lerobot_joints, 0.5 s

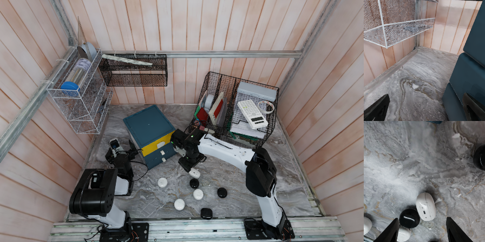R joints 52 120 104 -70 3 10, 265 20 85, 7 3 -100, 67 -74 2, 62. L joints 0 91 13 69 -23 -9, 363 370 110, 91 38 -15, 40 -92 7, 97. Camera -111 66 888, 63 -1 -78, -2 -100 0
{"right_j1.pos": 51.7, "right_j2.pos": 120.0, "right_j3.pos": 103.7, "right_j4.pos": -69.6, "right_j5.pos": 2.6, "right_j6.pos": 9.7, "right_grip.pos": 64, "left_j1.pos": -0.5, "left_j2.pos": 91.1, "left_j3.pos": 13.0, "left_j4.pos": 69.1, "left_j5.pos": -22.6, "left_j6.pos": -8.6, "left_grip.pos": 100}

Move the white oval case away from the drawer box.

{"right_j1.pos": 50.3, "right_j2.pos": 120.5, "right_j3.pos": 101.8, "right_j4.pos": -71.9, "right_j5.pos": 0.7, "right_j6.pos": 8.4, "right_grip.pos": 65, "left_j1.pos": -0.5, "left_j2.pos": 91.1, "left_j3.pos": 13.0, "left_j4.pos": 69.1, "left_j5.pos": -22.6, "left_j6.pos": -8.6, "left_grip.pos": 100}
